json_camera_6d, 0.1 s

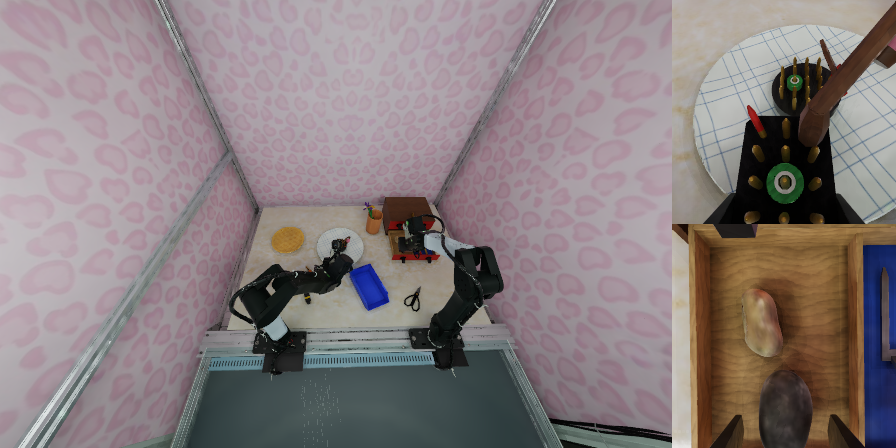R 348 114 982, 0 25 97, 100 2 -1, 47. L -5 166 912, 2 -26 97, 100 2 -1, 48. Camera 887, -1 -64 -77
{"right": {"position": [0.348, 0.114, 0.982], "rotation": [0.019, -0.969, 0.247, 1.000, 0.018, -0.006], "gripper": 0.047}, "left": {"position": [-0.005, 0.166, 0.912], "rotation": [0.017, -0.965, -0.260, 1.000, 0.021, -0.012], "gripper": 0.048}}

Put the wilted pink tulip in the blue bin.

{"right": {"position": [0.306, 0.088, 0.941], "rotation": [0.142, -0.964, 0.227, 0.984, 0.163, 0.077], "gripper": 0.046}, "left": {"position": [-0.005, 0.166, 0.912], "rotation": [0.017, -0.965, -0.261, 1.000, 0.021, -0.012], "gripper": 0.036}}
